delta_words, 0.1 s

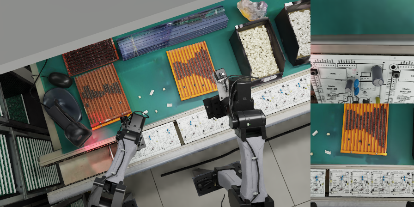R 214 1021 213, -14 89 44, 94 -2 34, 92. L -99 1313 69, -4 100 -4, 95 5 32, 6. Camera 1337, 0 98 19, 100 0 0

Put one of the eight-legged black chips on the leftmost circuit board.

R right 0 L right 10 up 4 tipaway 2 ccw 1 tipright 3 close 6
